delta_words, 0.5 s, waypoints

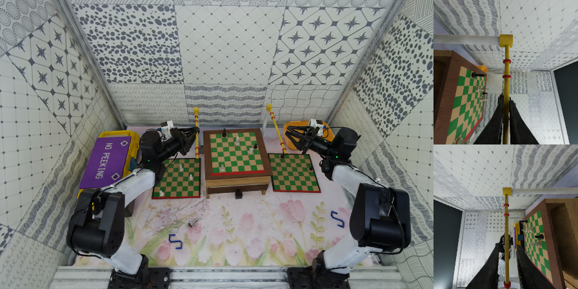R 282 592 546, -81 0 59, -1 100 0, 25. L -74 591 544, 74 -1 68, -2 -100 0, 8. Camera 879, 1 78 63, 100 -1 0

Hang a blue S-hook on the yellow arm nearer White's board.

R open 1 L left 12 down 1 near 3 ccw 1 tipleft 1 open 18
